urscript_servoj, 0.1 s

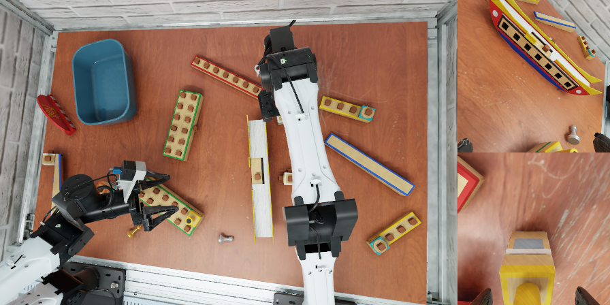R joints 12 151 145 -84 1 -3, 491 -202 47, -1 -1 -100, 26 -96 1, 67. L joints -23 85 28 21 43 -11, 264 60 112, 27 -86 -43, -67 -49 56, 93. Camera 318 -181 696, 9 17 -98, 7 -98 -17
servoj([0.2131, 2.6405, 2.5364, -1.4651, 0.0216, -0.0588]) # right
rq_move(74) # right
servoj([-0.4066, 1.4797, 0.4900, 0.3588, 0.7556, -0.1952]) # left
rq_move(2) # left

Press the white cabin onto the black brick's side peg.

servoj([0.2140, 2.6460, 2.5001, -1.4107, 0.0064, -0.0588]) # right
rq_move(73) # right
